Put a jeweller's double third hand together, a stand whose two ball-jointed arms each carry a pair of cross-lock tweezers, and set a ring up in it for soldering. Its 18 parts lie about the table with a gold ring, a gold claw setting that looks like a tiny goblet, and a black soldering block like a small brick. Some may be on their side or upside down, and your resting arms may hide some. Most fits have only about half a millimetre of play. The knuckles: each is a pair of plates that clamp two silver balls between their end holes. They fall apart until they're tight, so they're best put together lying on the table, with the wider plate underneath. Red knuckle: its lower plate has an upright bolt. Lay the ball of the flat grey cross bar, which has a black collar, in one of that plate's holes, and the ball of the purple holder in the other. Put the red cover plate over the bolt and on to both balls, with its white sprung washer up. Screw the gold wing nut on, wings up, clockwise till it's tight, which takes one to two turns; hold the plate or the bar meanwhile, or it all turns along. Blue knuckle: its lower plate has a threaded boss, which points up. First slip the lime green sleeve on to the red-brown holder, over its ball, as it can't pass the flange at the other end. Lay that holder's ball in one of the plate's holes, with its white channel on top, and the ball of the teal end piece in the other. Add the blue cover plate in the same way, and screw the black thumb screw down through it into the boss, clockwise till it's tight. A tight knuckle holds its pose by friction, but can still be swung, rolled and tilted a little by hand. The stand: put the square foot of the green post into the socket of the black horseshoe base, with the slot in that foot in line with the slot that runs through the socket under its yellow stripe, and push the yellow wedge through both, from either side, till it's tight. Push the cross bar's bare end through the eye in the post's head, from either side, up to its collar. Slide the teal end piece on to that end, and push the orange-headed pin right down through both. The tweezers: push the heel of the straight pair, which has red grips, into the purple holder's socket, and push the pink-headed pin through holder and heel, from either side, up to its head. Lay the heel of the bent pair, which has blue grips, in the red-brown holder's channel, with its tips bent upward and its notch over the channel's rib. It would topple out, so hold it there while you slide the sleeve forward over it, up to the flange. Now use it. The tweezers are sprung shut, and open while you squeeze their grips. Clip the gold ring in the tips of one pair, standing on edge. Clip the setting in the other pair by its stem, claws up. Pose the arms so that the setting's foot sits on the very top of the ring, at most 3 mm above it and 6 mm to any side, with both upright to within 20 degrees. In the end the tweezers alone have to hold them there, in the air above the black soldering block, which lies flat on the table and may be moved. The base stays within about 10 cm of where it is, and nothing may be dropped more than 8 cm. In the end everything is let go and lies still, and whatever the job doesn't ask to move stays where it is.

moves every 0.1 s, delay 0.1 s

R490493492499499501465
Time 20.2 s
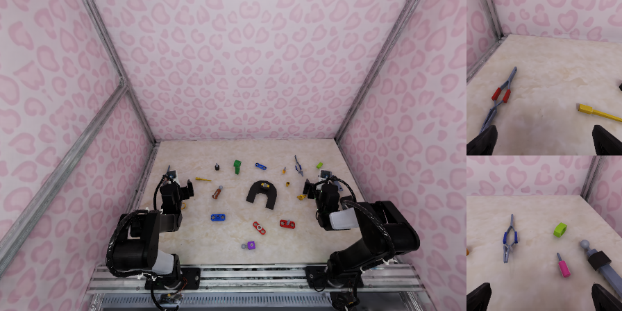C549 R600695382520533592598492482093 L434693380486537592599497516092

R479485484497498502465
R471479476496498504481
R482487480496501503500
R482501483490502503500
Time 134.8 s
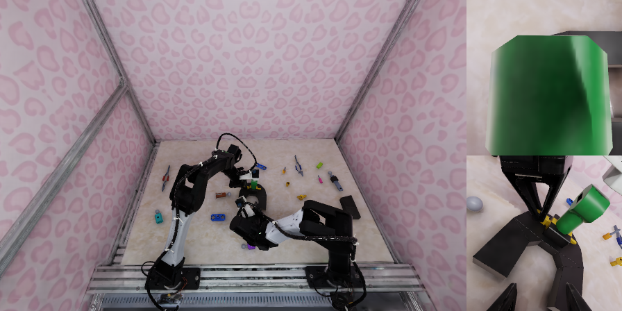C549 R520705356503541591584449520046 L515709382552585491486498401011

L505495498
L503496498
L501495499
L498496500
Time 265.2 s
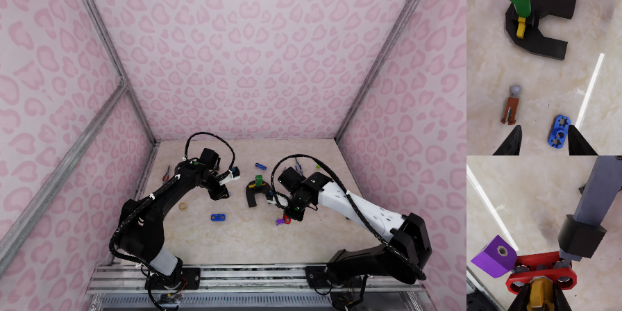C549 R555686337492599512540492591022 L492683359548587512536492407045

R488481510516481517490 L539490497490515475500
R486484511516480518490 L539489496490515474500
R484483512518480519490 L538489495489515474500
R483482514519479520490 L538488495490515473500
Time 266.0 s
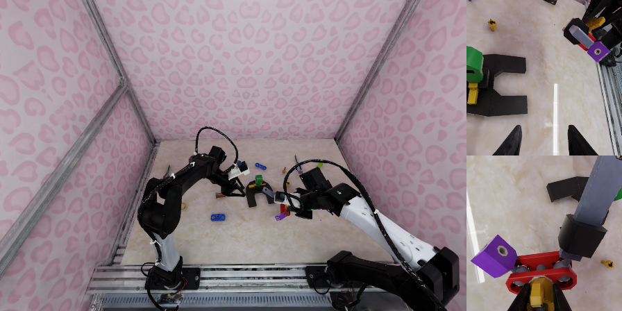C549 R554680341460587529516476596022 L512681359579558481504463407045

R479478514523477522490 L538485492489515472500
R478477514524477522490 L536485490488515472500
R479476513523478522490 L533485491489514474500
R481477510520482519490 L524487493490511479500
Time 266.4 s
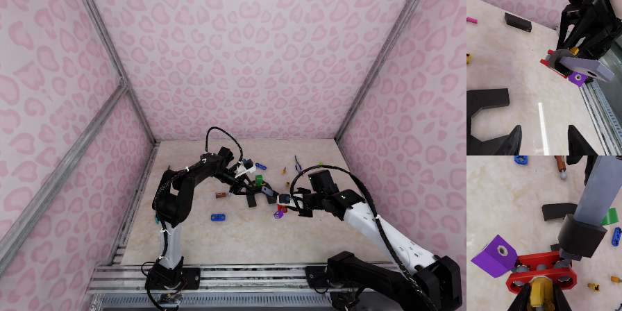C549 R552680344443576532506465593022 L523679359587536465483456412045

R482475509521481519490 L513489493492507486500
R482476509522480520490 L506490493494504491500
R483478509524479521490 L503492494495502494500
R483480509524478522490 L503495495496502496500
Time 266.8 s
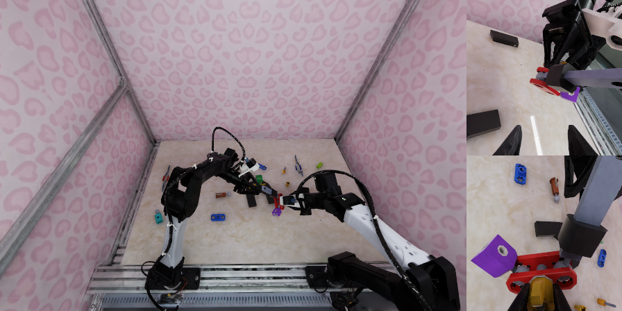C549 R549679346430563532500454589022 L527677358588524459472455415045

R482481508525477522490 L503496495496502496500
R483480508525477522490 L502496495496502497500
R486478505522481518490 L502498497497501497500
R488479503520484516490 L502501498
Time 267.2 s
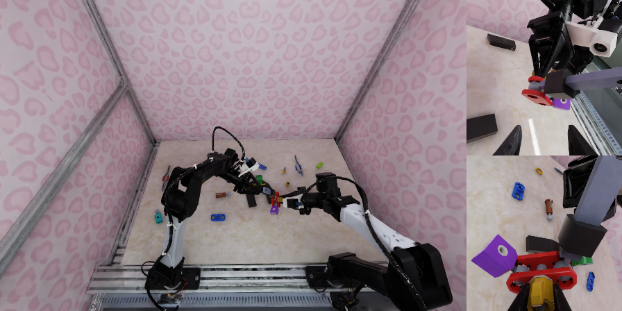C549 R547680349417548528495442582022 L527676358588521457470455416045

R490481501519485515490 L501502499
R491488500518486514490 L500504499
R493491500516487513490 L500504499
R494488499514489511490 L499504499
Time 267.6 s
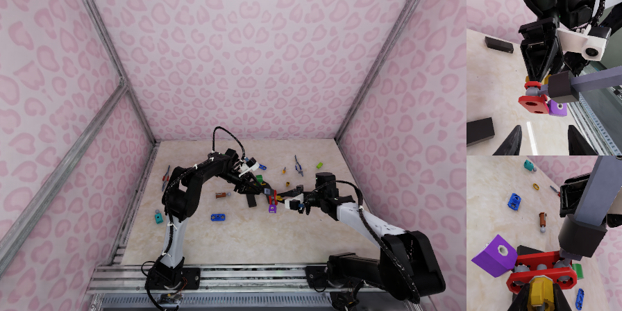C549 R545680351410537524493434575022 L527675357588519457469454417045

R495483499513491509490 L499504499
R496483497511493507490 L500502500
R497485496509494506490
R498487496507495505490
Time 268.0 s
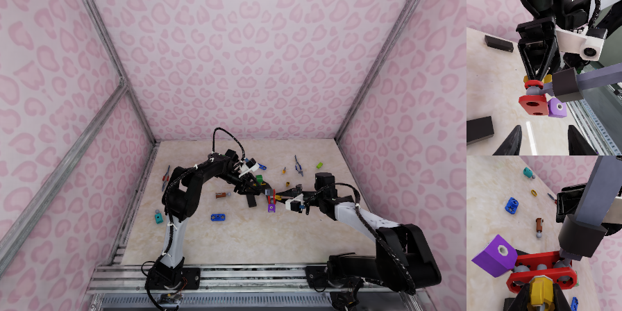C549 R544680351408532523493429570022 L527676357588519457469453417045

R499489496506495505490
R499490496505496504490
R499493496504497503490
R499496497502498502490
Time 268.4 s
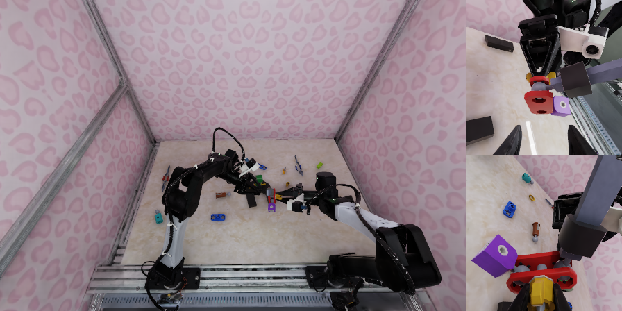C549 R544677351406527521493426567022 L527676357588519457469453417045

R500497498
R500497500
hold
hold
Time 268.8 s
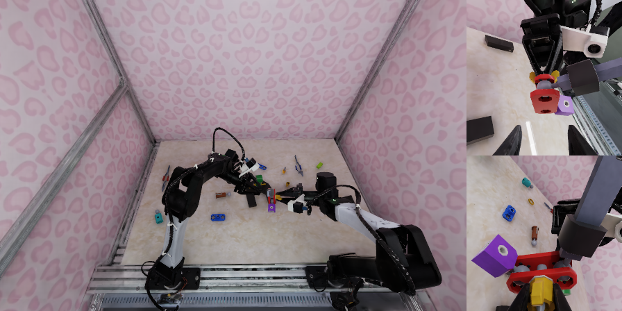C549 R543676350405526520493425565022 L527676357588519457469453417045

hold
hold
L507502496500500501500
L513504492499500502500
L516503491
